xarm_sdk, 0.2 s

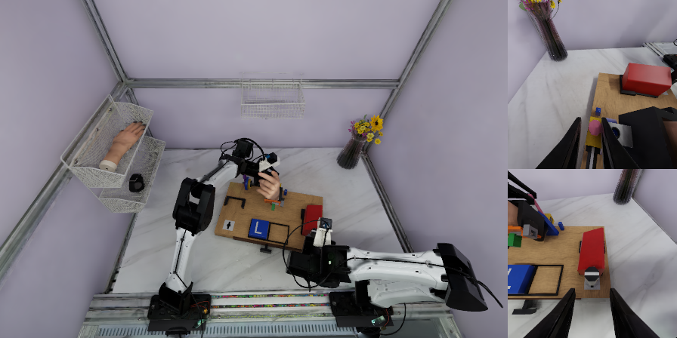R 178 -160 140, 79 -17 -59, -22 -98 0, 44. L 446 -42 142, -2 -90 -43, -100 3 -2, 28. Camera -119 71 883, 63 -2 -77, -2 -100 1
right.set_servo_cartesian([177.8, -159.9, 139.6, -179.9, -53.7, -12.6])
right.set_gripper_position(394)
left.set_servo_cartesian([445.6, -42.3, 142.0, -176.9, -64.8, -94.8])
left.set_gripper_position(247)

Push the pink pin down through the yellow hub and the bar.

right.set_servo_cartesian([177.8, -159.9, 139.6, -180.1, -53.7, -12.4])
right.set_gripper_position(390)
left.set_servo_cartesian([441.8, -39.6, 143.6, -180.0, -64.2, -92.0])
left.set_gripper_position(250)
